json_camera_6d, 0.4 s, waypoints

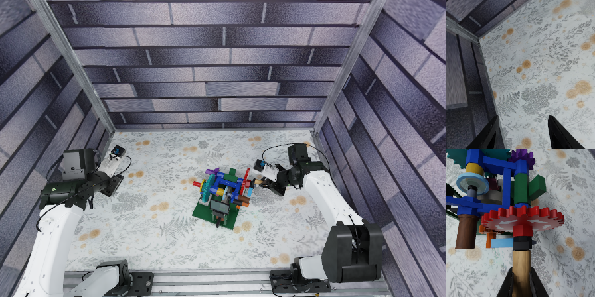R 154 133 832, -58 27 77, 34 -78 53, 17. L -379 92 737, -8 -5 100, 85 51 10, 56. Camera 903, 0 -63 -78
{"right": {"position": [0.154, 0.133, 0.832], "rotation": [-0.740, -0.566, -0.363, 0.336, -0.778, 0.530], "gripper": 0.017}, "left": {"position": [-0.379, 0.092, 0.737], "rotation": [0.513, -0.858, 0.001, 0.854, 0.511, 0.096], "gripper": 0.056}}

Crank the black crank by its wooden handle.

{"right": {"position": [0.154, 0.140, 0.830], "rotation": [-0.728, -0.604, -0.324, 0.326, -0.721, 0.611], "gripper": 0.000}, "left": {"position": [-0.378, 0.092, 0.738], "rotation": [0.511, -0.860, -0.005, 0.856, 0.508, 0.094], "gripper": 0.055}}
